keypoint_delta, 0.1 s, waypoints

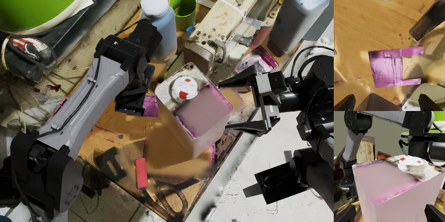R 86 636 211, -99 0 -10, -10 -1 99, 89. L -124 771 285, -5 100 5, 22 -4 97, 82. Camera 853, -6 95 30, 100 6 0

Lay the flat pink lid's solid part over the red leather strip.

R500500499499501497501502506 L500496504506504495516497484
